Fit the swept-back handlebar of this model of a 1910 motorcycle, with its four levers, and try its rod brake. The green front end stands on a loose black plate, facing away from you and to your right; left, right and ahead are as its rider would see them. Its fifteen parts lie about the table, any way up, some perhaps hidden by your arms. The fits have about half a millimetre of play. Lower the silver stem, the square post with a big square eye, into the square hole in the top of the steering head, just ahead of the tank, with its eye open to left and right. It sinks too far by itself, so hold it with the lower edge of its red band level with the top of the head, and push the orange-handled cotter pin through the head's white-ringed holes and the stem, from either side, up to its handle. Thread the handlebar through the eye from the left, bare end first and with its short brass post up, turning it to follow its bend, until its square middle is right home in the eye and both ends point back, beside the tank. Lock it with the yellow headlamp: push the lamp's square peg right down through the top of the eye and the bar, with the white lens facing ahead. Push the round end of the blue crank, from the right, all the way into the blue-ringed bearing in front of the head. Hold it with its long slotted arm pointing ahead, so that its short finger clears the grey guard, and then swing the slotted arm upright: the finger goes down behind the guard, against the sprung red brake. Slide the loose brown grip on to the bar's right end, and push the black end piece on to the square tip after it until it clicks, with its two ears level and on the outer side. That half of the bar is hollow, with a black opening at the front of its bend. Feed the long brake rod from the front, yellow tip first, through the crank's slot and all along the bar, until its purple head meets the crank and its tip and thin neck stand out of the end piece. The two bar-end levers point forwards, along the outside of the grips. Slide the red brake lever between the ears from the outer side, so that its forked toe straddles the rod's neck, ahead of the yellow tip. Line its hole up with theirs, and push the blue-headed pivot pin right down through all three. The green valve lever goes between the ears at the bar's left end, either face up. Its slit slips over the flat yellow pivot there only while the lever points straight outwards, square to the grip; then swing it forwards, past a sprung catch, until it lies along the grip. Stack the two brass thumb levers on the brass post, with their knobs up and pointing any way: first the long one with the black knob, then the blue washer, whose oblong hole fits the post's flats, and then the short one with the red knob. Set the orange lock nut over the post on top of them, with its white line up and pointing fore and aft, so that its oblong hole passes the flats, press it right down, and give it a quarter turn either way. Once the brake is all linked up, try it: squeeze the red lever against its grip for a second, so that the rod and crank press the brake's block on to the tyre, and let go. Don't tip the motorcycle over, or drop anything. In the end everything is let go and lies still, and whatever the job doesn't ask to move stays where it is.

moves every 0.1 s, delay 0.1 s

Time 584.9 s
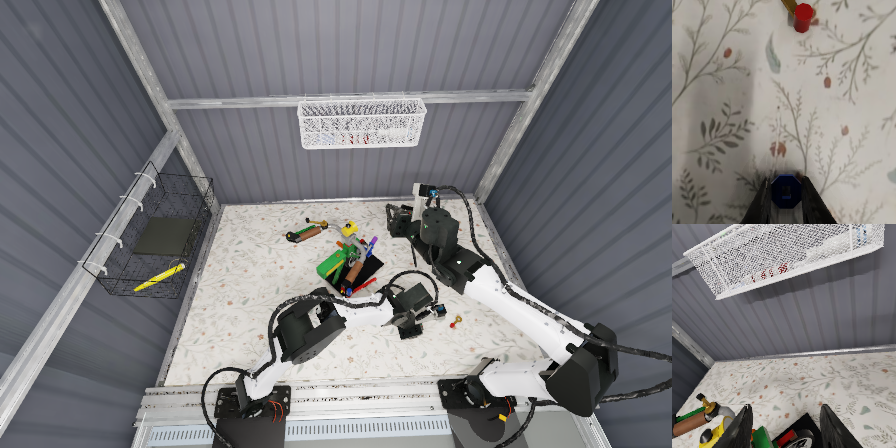C551 R538641380469519593591534523047 L559726324550586506512501401039

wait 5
L493489501501497500500
L486478503501494501500
L483472503502488500500
L482465503504483499500
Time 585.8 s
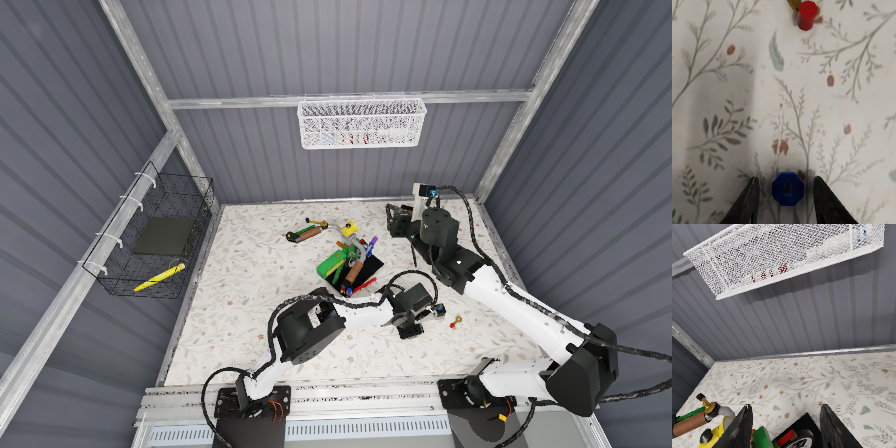C551 R538641380469519593591534523047 L558725325548587509516501401039

L487469500505478497507
L492477497506475495507
L495486492506474494500
L498489493506473492500
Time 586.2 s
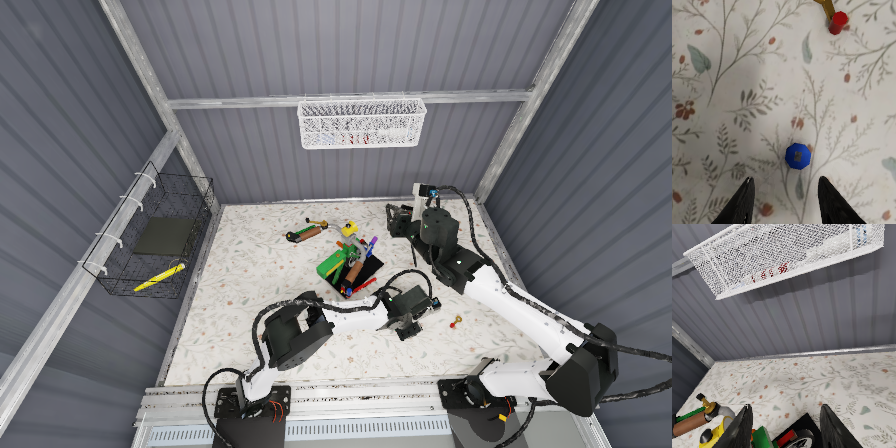C551 R538641380469519593591534523047 L554721323545586522535505407045

L500484497507472489500
L501478500508471486500
L500475500509472484500
L500474499509474483500
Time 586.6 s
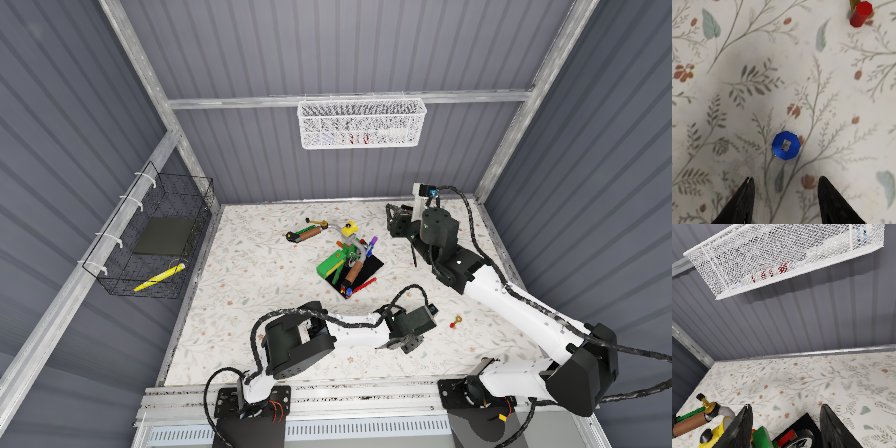C551 R538641380469519593591534523047 L554723320542583537557508418045

L499475498508476483500
L499475498507478483500
L500476498506482484500
L501477498506486485500
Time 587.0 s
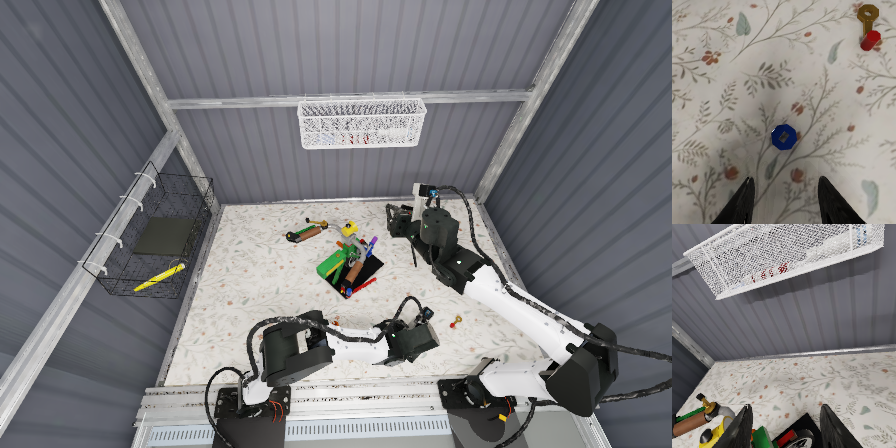C551 R538641380469519593591534523047 L554721317542576550572506431045

L502481502505490488500
L502485505504492491500
L502488507503494493500
L502492507503495495500
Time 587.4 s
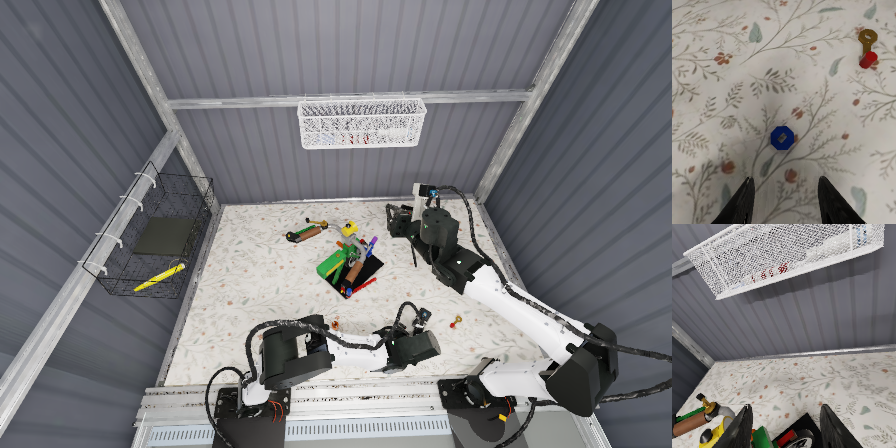C551 R538641380469519593591534523047 L555720318543572555577502436045

L501495506503496496500
L501496504503497497500
L500497503503498498500
L499498503502498499500
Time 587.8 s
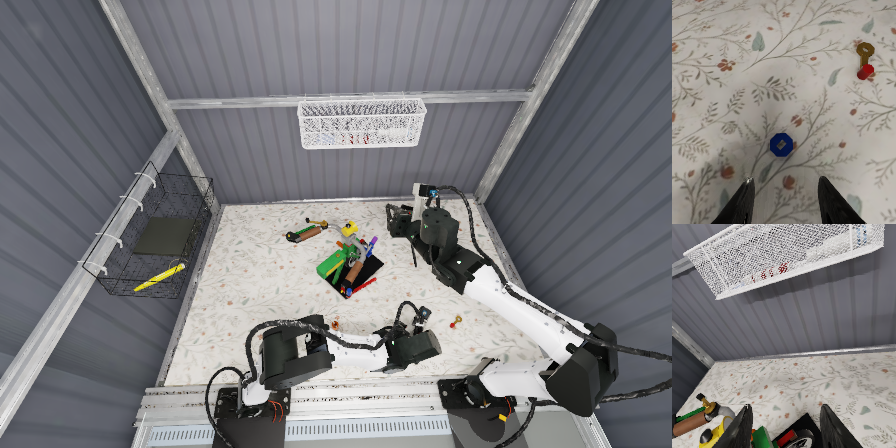C551 R538641380469519593591534523047 L556719318545570556578500437045

L498499502
L498499502
L498499502
L498499501
hold
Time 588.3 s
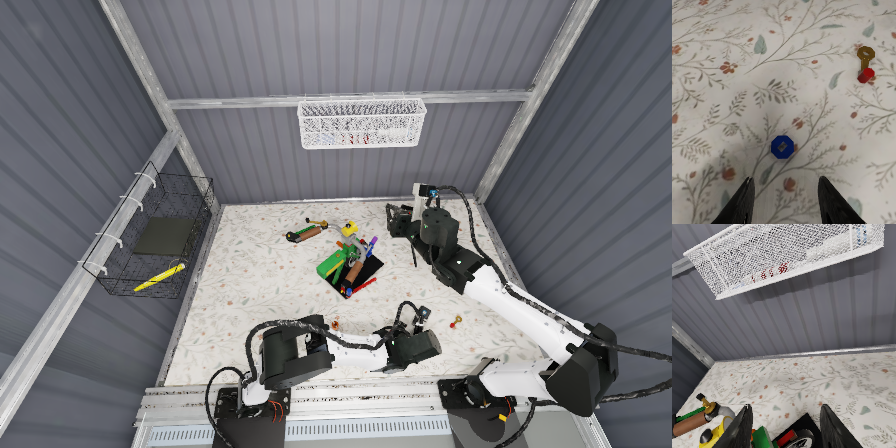C551 R538641380469519593591534523047 L556719319544569557579501438045

hold
hold
hold
hold
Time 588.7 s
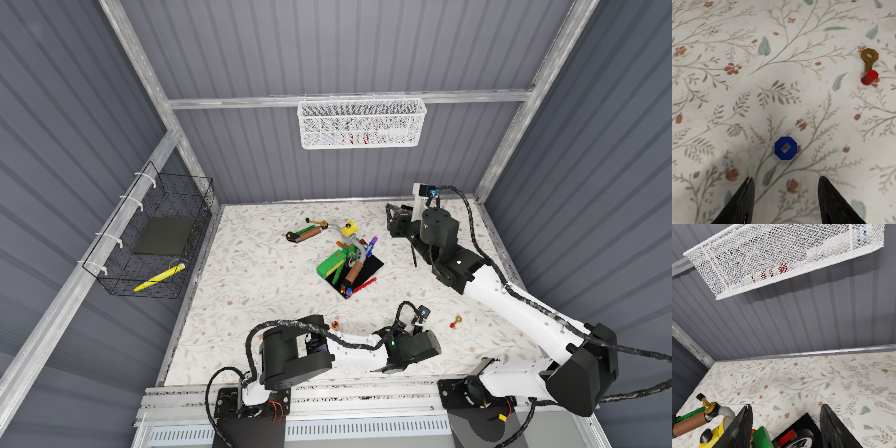C551 R538641380469519593591534523047 L556719319544569558579501439045

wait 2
L504503503500501499500
L508507506
L510512509
L510516510500502501500
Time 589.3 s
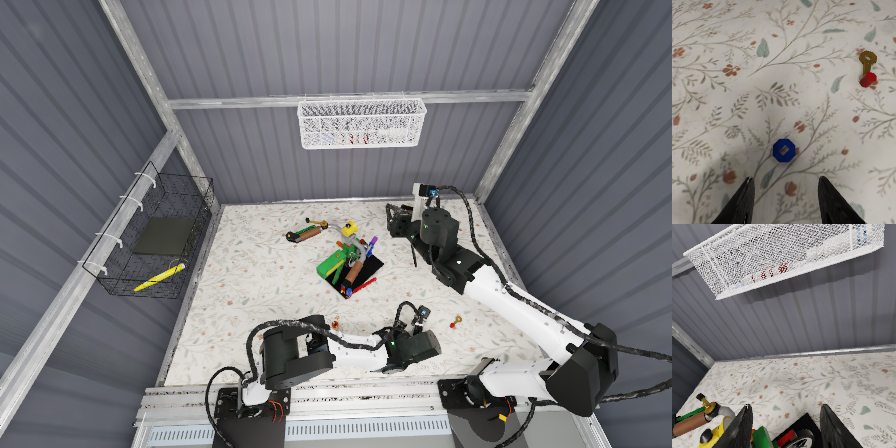C551 R538641380469519593591534523047 L556721320544568558579501439045

L510510509
L512503508500503499500
L515499507500503497500
L515500507500503498500
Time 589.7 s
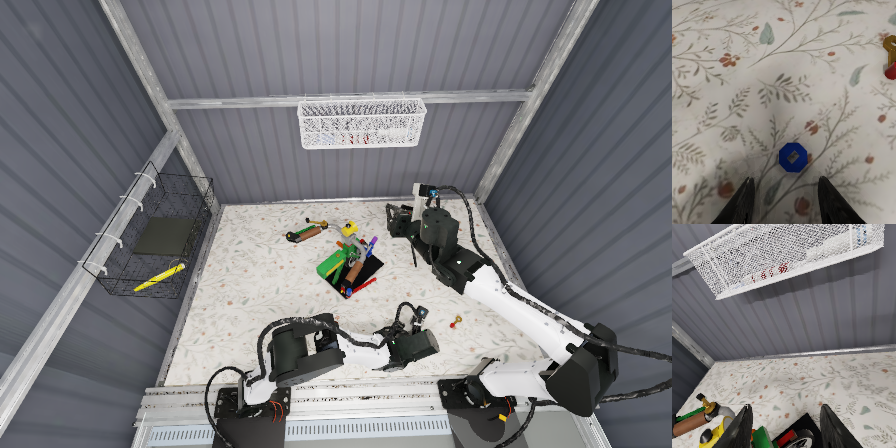C551 R538641380469519593591534523047 L557725322543569559580502440045

L513503507500503499500
L512504506500503499500
L511502505499503499500
L510501505499503499500
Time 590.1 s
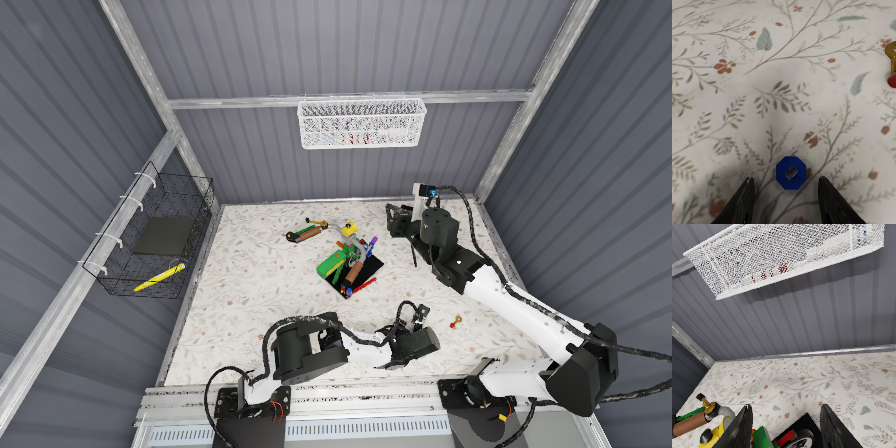C551 R538641380469519593591534523047 L558726324543568559580502440046

L509503504
L508503503
L507503502499503501500
L506503501499503501500
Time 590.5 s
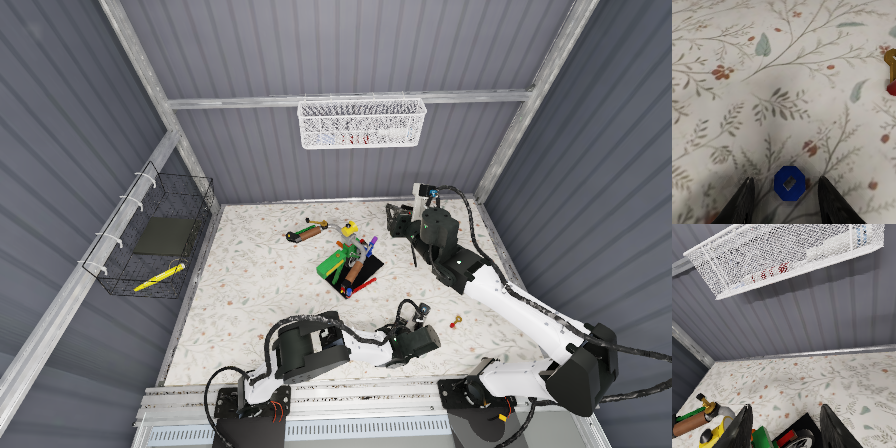C551 R538641380469519593591534523047 L559726325544568559580501440046

L505503501499503501500
L505503501499503501500
L505503501499503501500
L504503500
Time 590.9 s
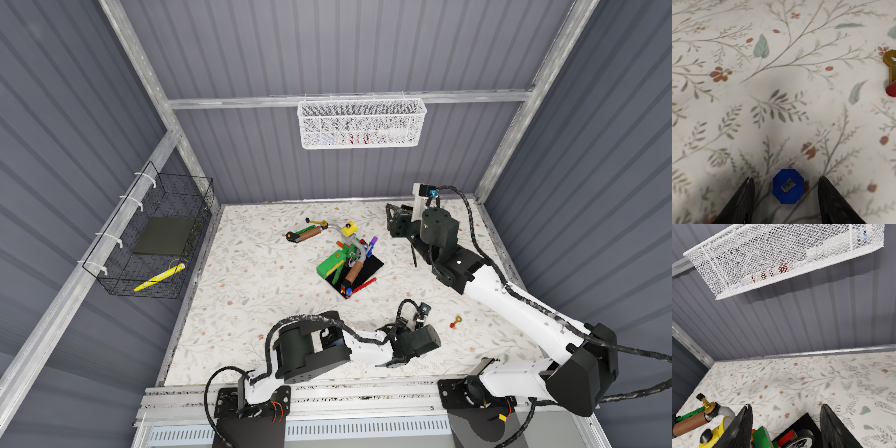C551 R538641380469519593591534523047 L560726325544568559579501439046

L502503499
L501503498
L500503498
L499503498
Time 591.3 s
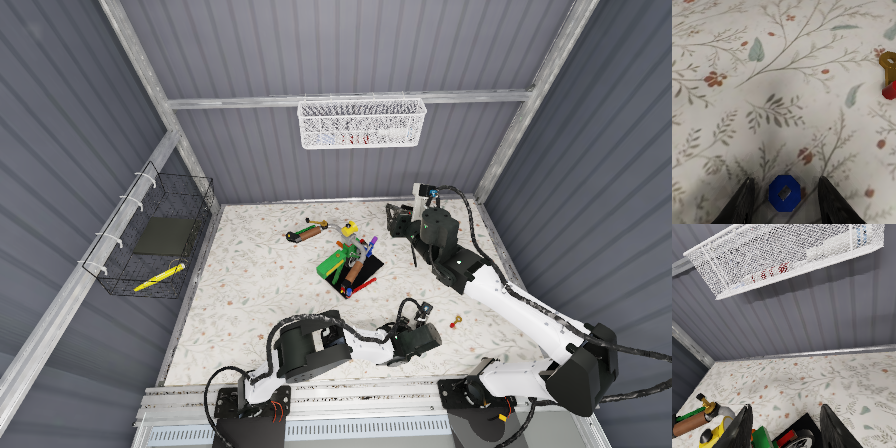C551 R538641380469519593591534523047 L561726325545568558578501438046

L499503499
L499503499
L499503499
L499502499
L499502499
L498502499
L499504498
L499505496
L499505497
L498505497
L498505497
L498505496
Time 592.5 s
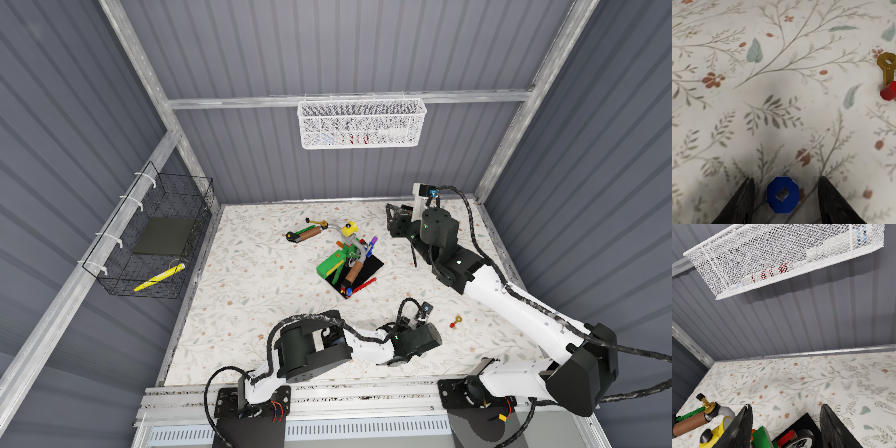C551 R538641380469519593591534523047 L561726325545568558578501438046

L498505496499500501460
L498505497499500501460
L497505498499500501476
L497505497499500501480
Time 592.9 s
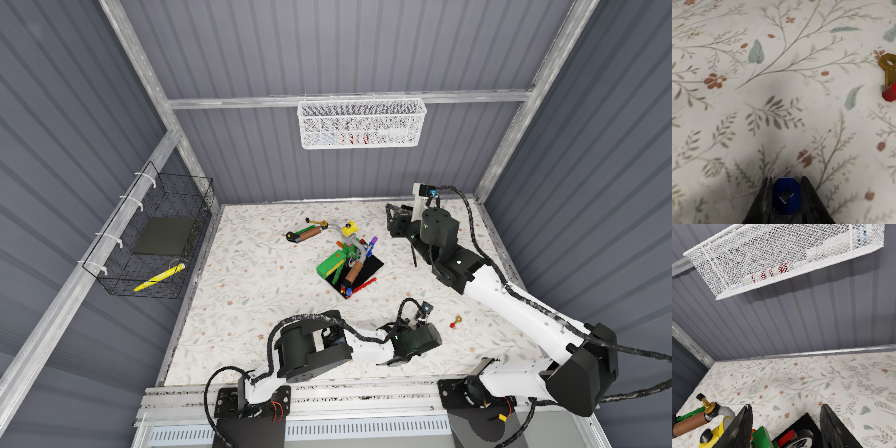C551 R538641380469519593591534523047 L561726326545567559579501438021

L497505497499500501480
L497505498499500501480
L497505498
L497505498
L497505498
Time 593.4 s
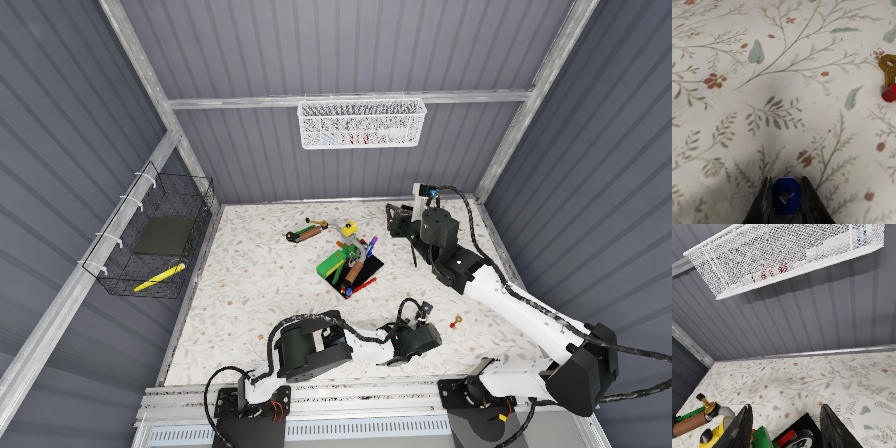C551 R538641380469519593591534523047 L561726326545567559579501438021

L497504498
L497505498
L497505498
L497505498
L497504498
L497504498
L497504498
L497504499
L497504498
L497504498
L497498498
L497492498
L497484497
L498477496
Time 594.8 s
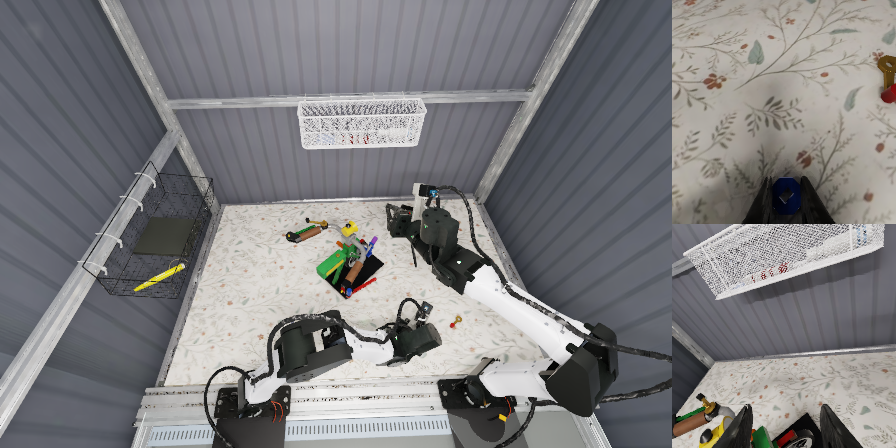C551 R538641380469519593591534523047 L561726326545567559579500439021

L499466489
L502455483500501499490
L505441475502501496490
L509428472503500492490
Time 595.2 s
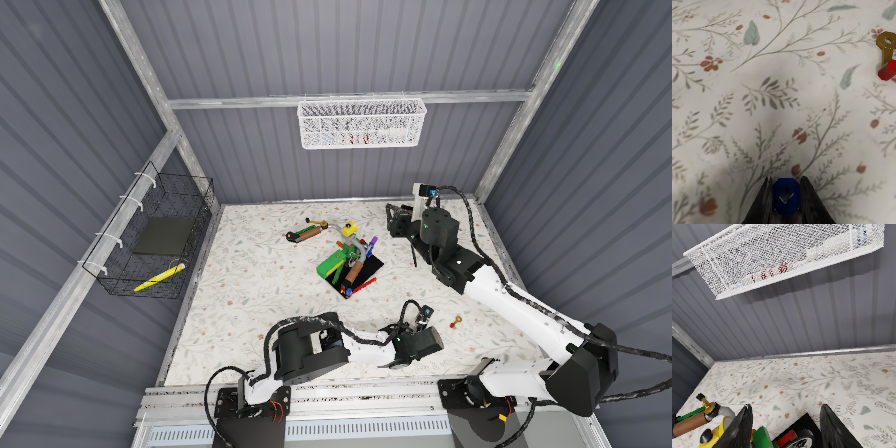C551 R538641380469519593591534523047 L558726319541574554577504436021

L513428485505499489490
L515414486506497485490
L515423498507496484490
L512413491508495484490
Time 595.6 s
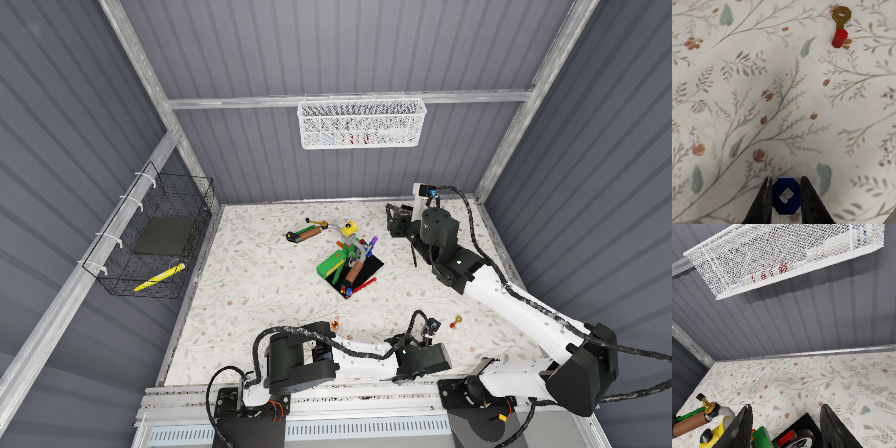C551 R538641380469519593591534523047 L558718308541576550575504433021

L512422497508496484490
L513430502508496485490
L508421497508496483490
L508427501508495484490
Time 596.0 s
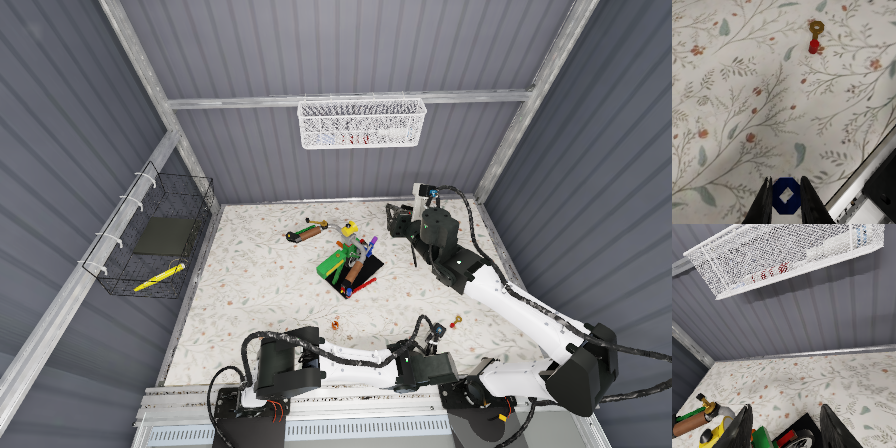C551 R538641380469519593591534523047 L557712303542576550574504433021

L510430504508495483490
L510417495508496482490
L509425499508495483490
L509429502507495483490
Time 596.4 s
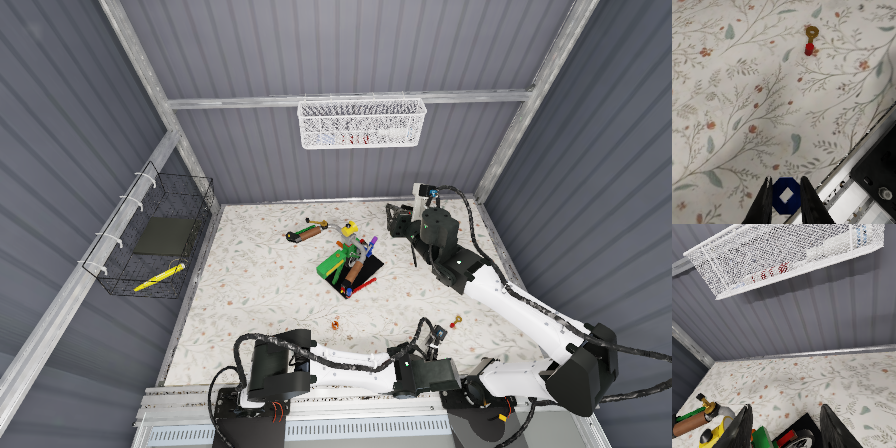C551 R538641380469519593591534523047 L556706299543575551574504433021

L503419495507496482490
L503427500507496483490
L498412491507496481490
L502420495507496481490
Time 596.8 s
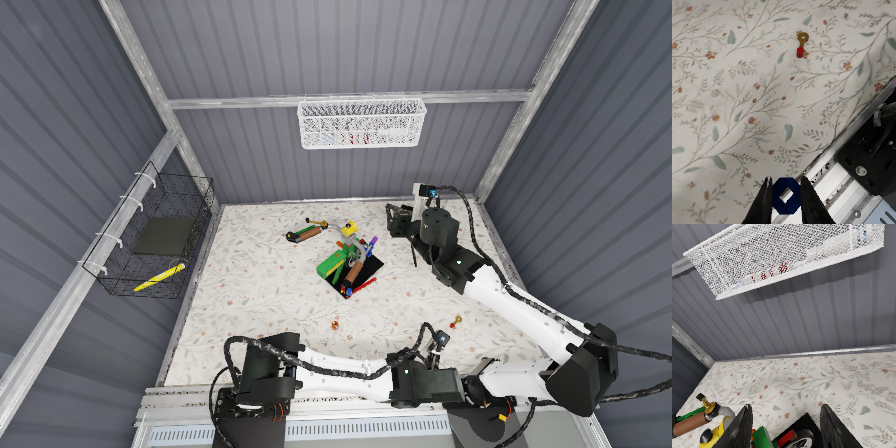C551 R538641380469519593591534523047 L555699294545574551573503432021

L504429501506495483490
L497424498506495482490
L488414490506496482490
L489417492506496482490
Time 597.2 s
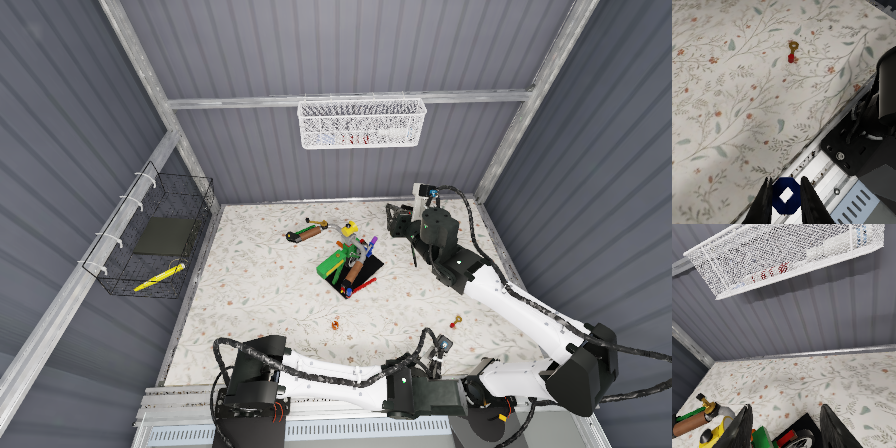C551 R538641380469519593591534523047 L552692289546572551573502431021

L496423498506496481490
L489423500505495482490
L478419495505495483490
L482422496505496482490
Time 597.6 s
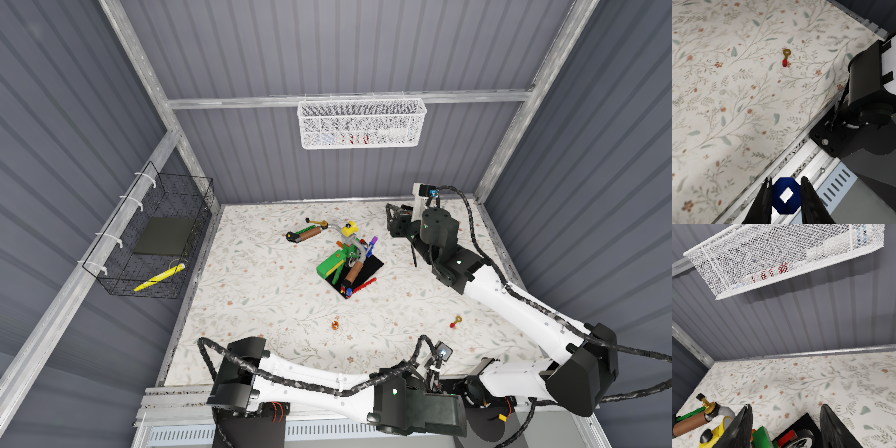C551 R538641380469519593591534523047 L548682283549571551572501430021

L489428501504496481490
L482427503504495481490
L472422498504495482490
L475425499504496482490
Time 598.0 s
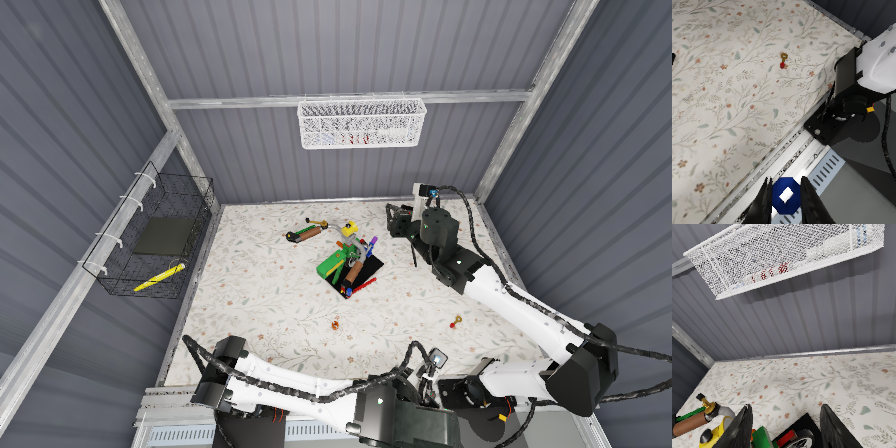C551 R538641380469519593591534523047 L543673278552568551571498429021

L484431504503496481490
L476430509503495482490
L465425506503495482490
L469428507503495482490
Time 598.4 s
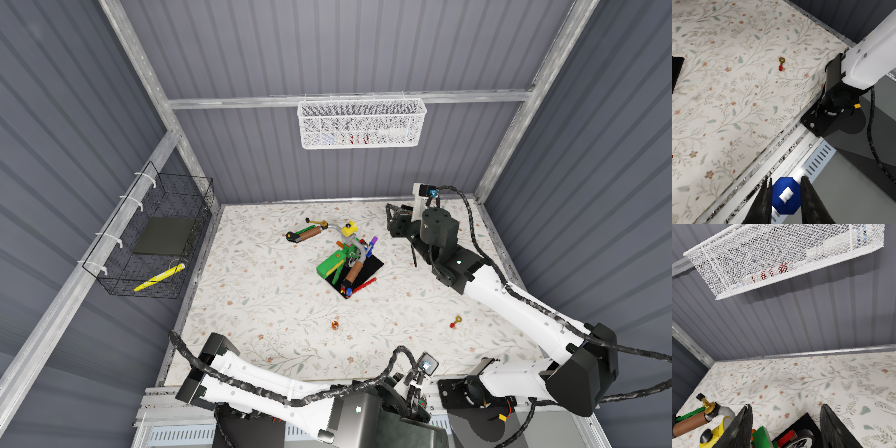C551 R538641380469519593591534523047 L536664274556566550569496428021

L464419515501494480490
L474435522502493483490
L468431527501492484490
L473431543499489485490
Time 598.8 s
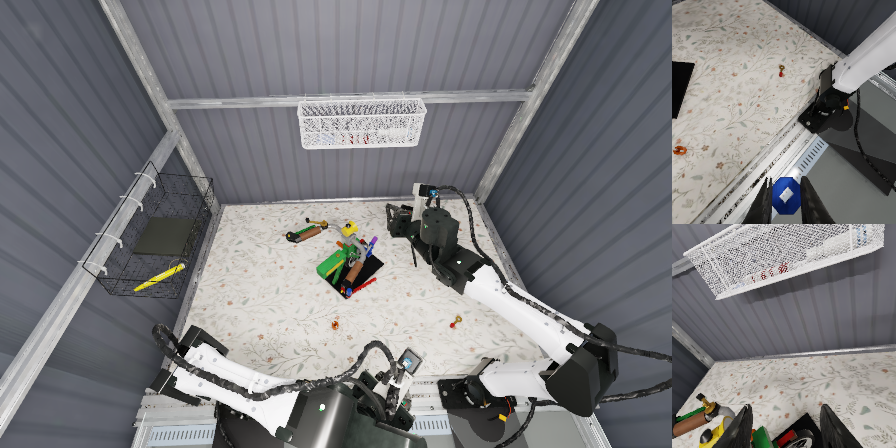C551 R538641380469519593591534523047 L529653273559564549569491428021

L479437540499490485490
L482437552498488486490
L485446548498491489490
L489446551498492490490
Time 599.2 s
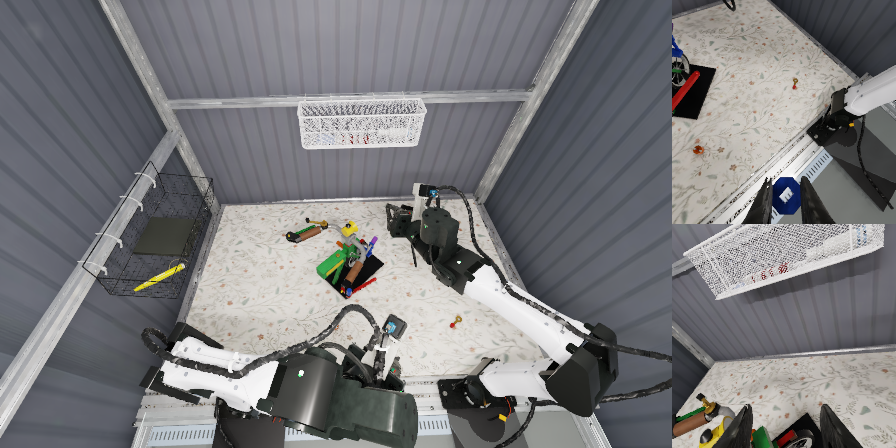C551 R538641380469519593591534523047 L525641286556563553577484438021

L491452549499493491490
L494462532501497492490
L492462531502498491490
L490459535503498490490
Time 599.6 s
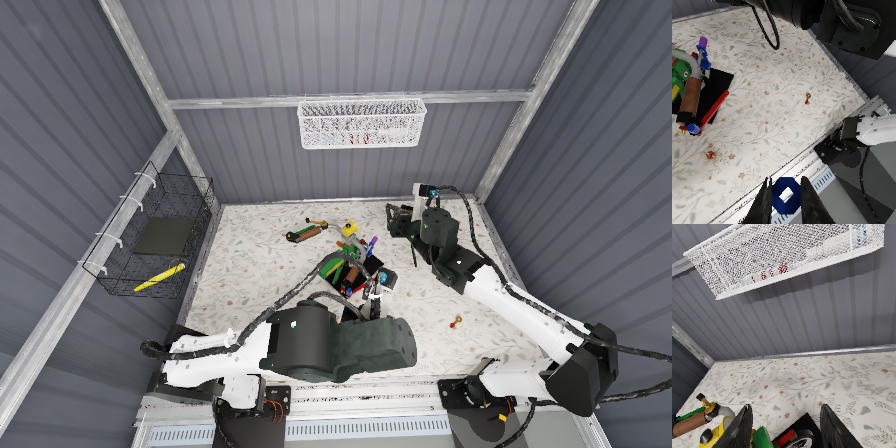C551 R538641380469519593591534523047 L524637298551567554581482445021

L488452544503495488490
L490455534505497489490
L488456530506498489490
L485456532506498489490
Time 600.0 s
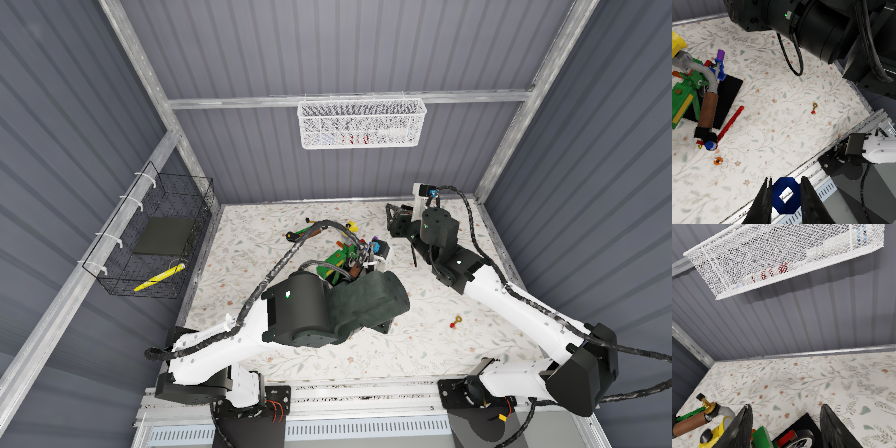C551 R538641380469519593591534523047 L523632309550568555584479450021

L481452541506496488490
L484454532507496488490
L482455529508498489490
L480455529509498489490
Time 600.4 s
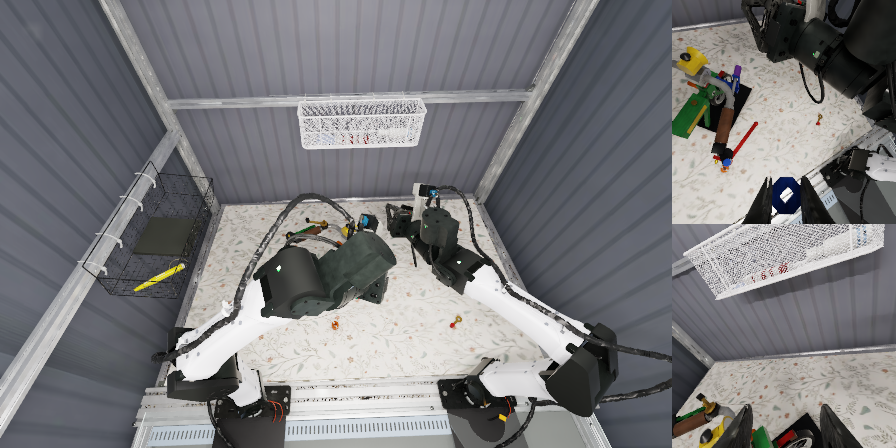C551 R538641380469519593591534523047 L520628320548568555586475455021

L475451538510496488490
L478454528511497489490
L477454525512498489490
L474454526513498490490
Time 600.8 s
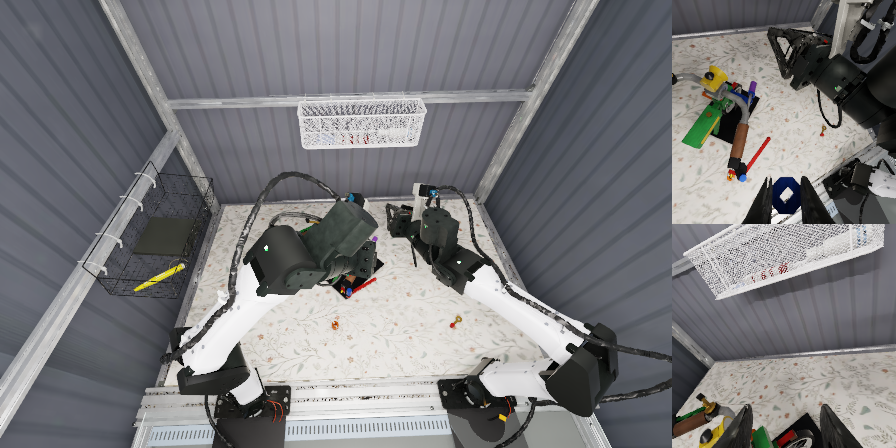C551 R538641380469519593591534523047 L515625330547567557587472460021

L469450534514496489490
L475452525514497490490
L474453521515498491490
L471453522515498492490
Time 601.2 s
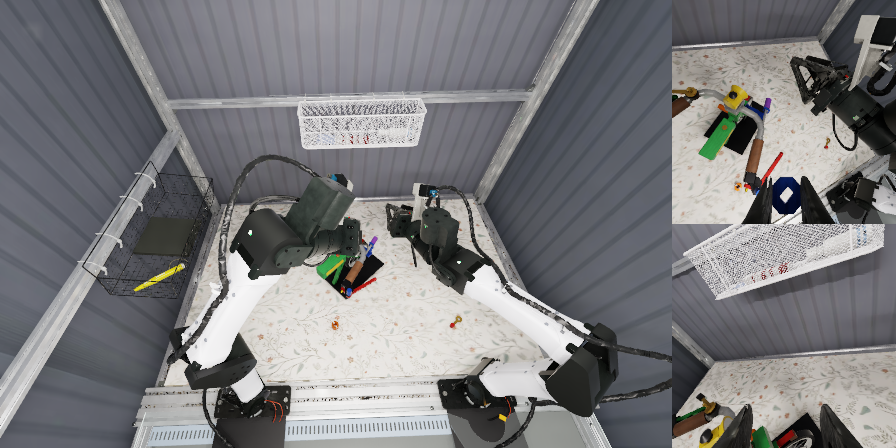C551 R538641380469519593591534523047 L509620339547564561588470464021

L463450528517496491490
L470453521517497492490
L470457518517498494490
L470455520518498494490
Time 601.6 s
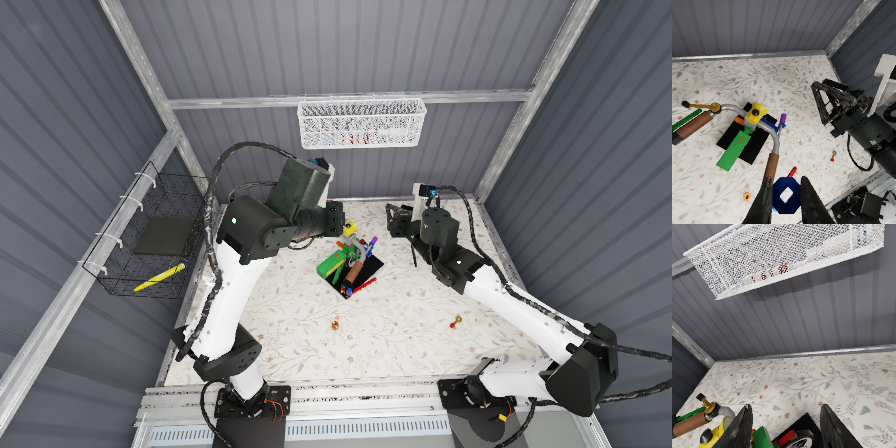C551 R538641380469519593591534523047 L501617348545562564589469468021

L463454527519495494490
L470457520518496495490
L478465520517497498490
L482472525517496500490
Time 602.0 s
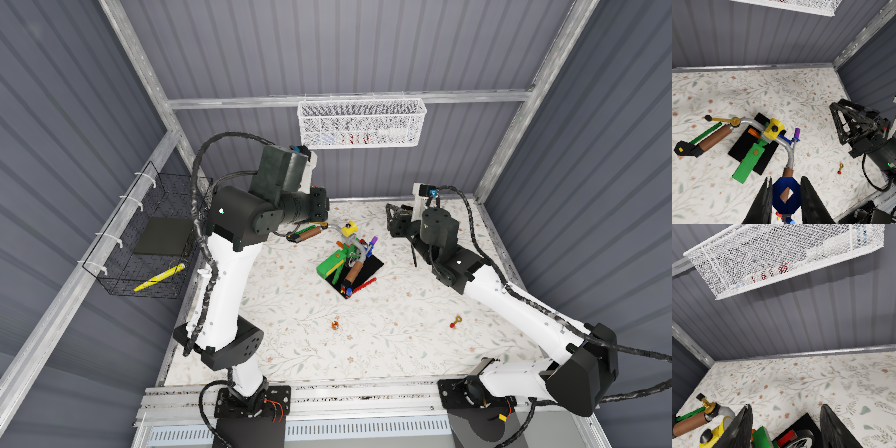C551 R538641380469519593591534523047 L493616357542560568591469472021

L481478532516494501490
L484483537516492502490
L490482537518492502490
L495485538518492503490
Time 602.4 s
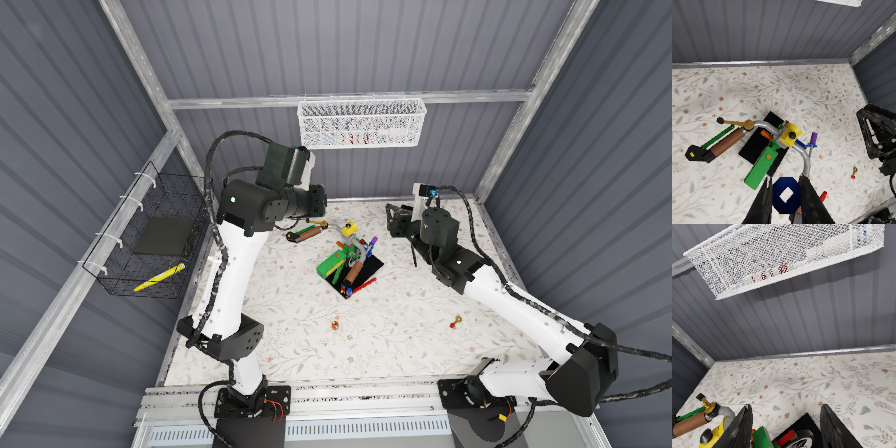C551 R538641380469519593591534523047 L491625365536567566593473477021

L493475530519493501490
L493474528520493501490
L494478528520492502490
L494486530518491504490
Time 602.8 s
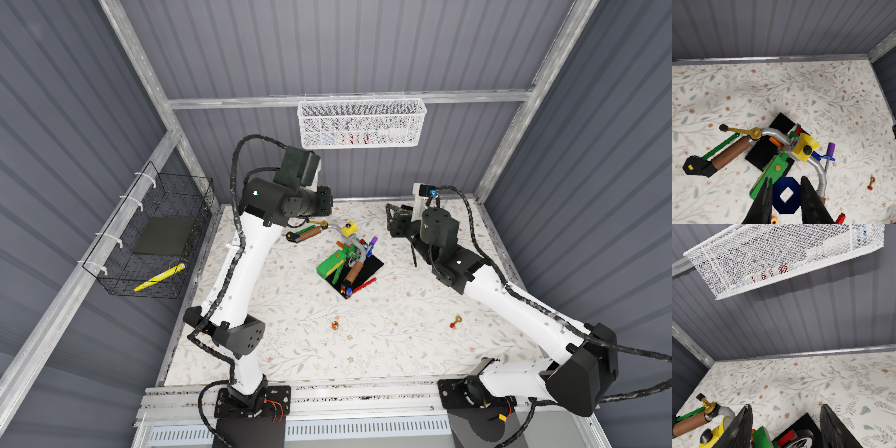C551 R538641380469519593591534523047 L492636373528571565596479482021

L493472524520493501490
L494471524521493501490
L495480525519492502490
L495490526517492504490
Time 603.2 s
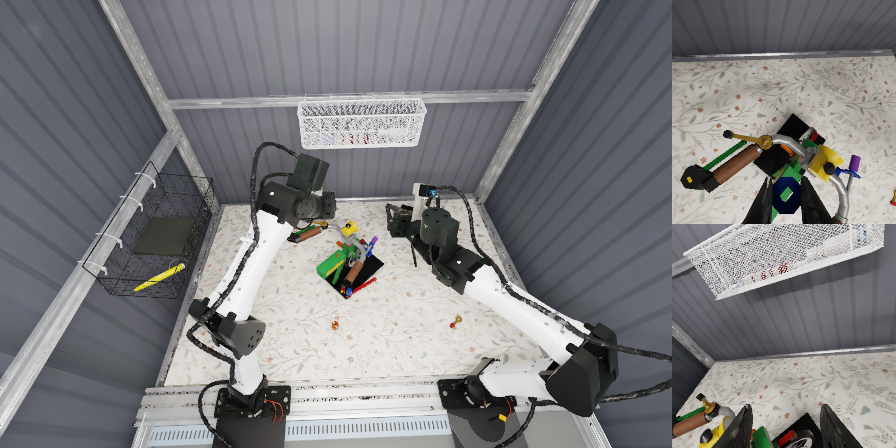C551 R538641380469519593591534523047 L492645378520573565598486486021

L494477522519493501490
L493478523519493501490
L493481523519492502490
L494483522518492502490
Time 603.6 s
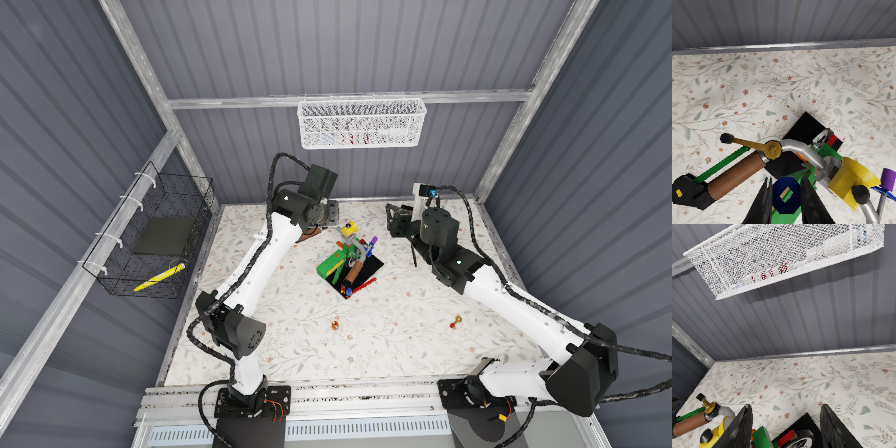C551 R538641380469519593591534523047 L491656381513576564599492490021

L494479520519493501490
L494474520519493500490
L494472519519494499490
L495466518519494498490
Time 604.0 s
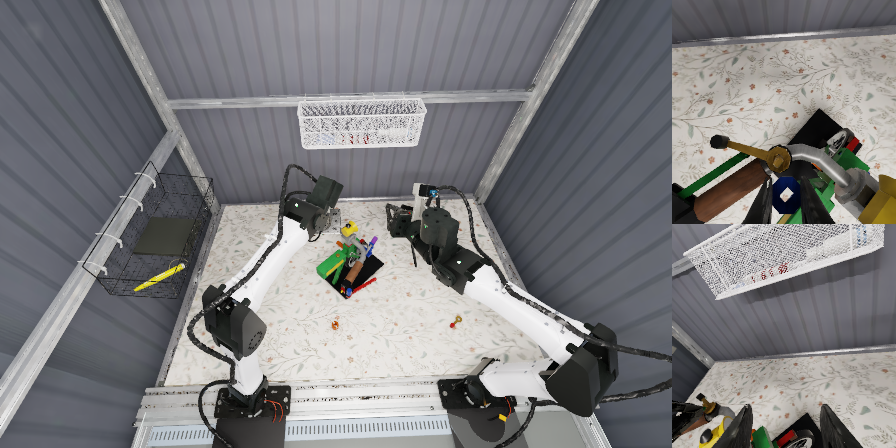C551 R538641380469519593591534523047 L491665382507577564600498492021

L495463516519495498490
L495460515519495497490
L495461515519496497490
L495461514518496496490
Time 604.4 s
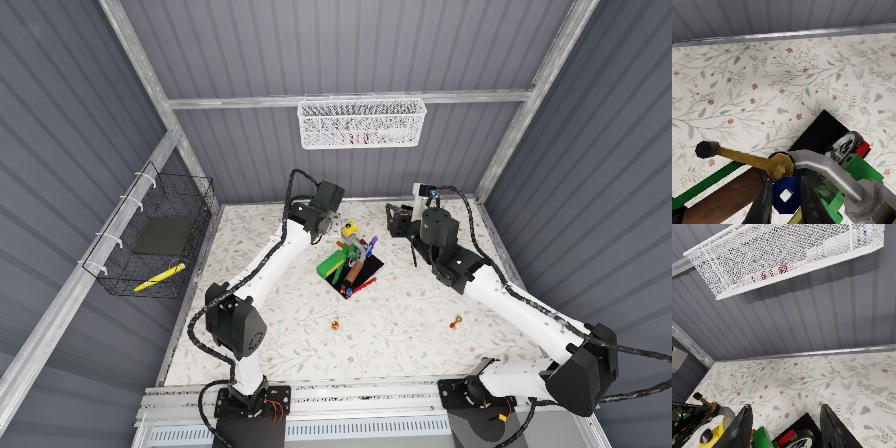C551 R538641380469519593591534523047 L491668384505576565600500493021

L495462511517496496490
L494465510516496497490
L493466510515496497490
L494466510515496498490
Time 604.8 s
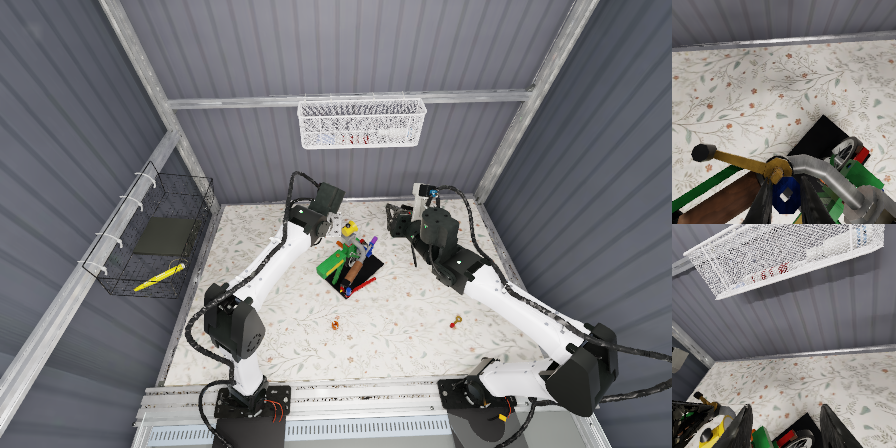C551 R538641380469519593591534523047 L492668384505574567600499493021

L494465510514496498490
L493466510513496498490
L493466509513497498490
L493466509513497498490
